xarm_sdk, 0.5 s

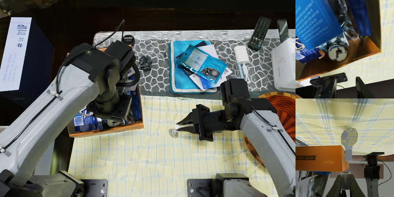R 187 -105 100, 1 76 -65, -100 -1 -2, 15. L 206 93 157, -14 -3 -99, -23 -97 6, 32. Camera 52 -2 719, 35 0 -94, -1 -100 0
right.set_servo_cartesian([187.1, -104.8, 100.3, -177.9, 49.4, -88.0])
right.set_gripper_position(140)
left.set_servo_cartesian([205.9, 92.7, 157.3, 176.6, 7.7, -13.9])
left.set_gripper_position(298)

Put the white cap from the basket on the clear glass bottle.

right.set_servo_cartesian([183.7, -101.3, 98.2, -180.2, 51.0, -89.8])
right.set_gripper_position(84)
left.set_gripper_position(295)
